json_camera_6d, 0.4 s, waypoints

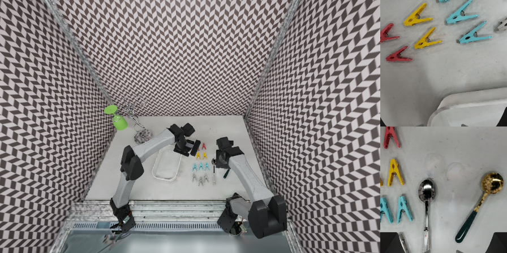R 190 249 799, 6 35 94, 99 6 -9, 33. L -64 149 883, 19 55 82, -40 80 -44, 49. Camera 881, -2 -64 -77
{"right": {"position": [0.190, 0.249, 0.799], "rotation": [0.084, -0.937, 0.340, 0.995, 0.057, -0.087], "gripper": 0.033}, "left": {"position": [-0.064, 0.149, 0.883], "rotation": [0.896, 0.240, -0.374, -0.400, 0.803, -0.442], "gripper": 0.049}}

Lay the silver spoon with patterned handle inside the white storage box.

{"right": {"position": [0.156, 0.266, 0.807], "rotation": [0.108, -0.932, 0.347, 0.992, 0.078, -0.098], "gripper": 0.033}, "left": {"position": [-0.124, 0.146, 0.848], "rotation": [0.985, -0.081, -0.155, -0.005, 0.872, -0.490], "gripper": 0.049}}
